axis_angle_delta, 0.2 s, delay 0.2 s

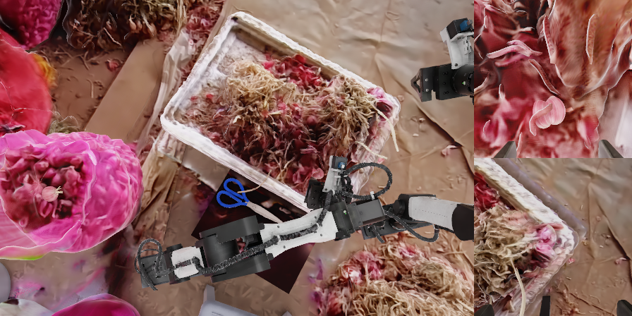R 275 -353 647, 46 0 -89, -1 -100 0, 94. L 129 -115 422, 62 -18 -77, -33 -94 -4, 63. Camera 16 151 1391, 23 -5 -97, -20 -98 1

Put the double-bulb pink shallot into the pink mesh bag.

right position: 0.0 0.0 0.0
left position: 2.4 -0.2 -4.1; rotation: 0.34 0.48 0.81 1.9; gripper: 6.4
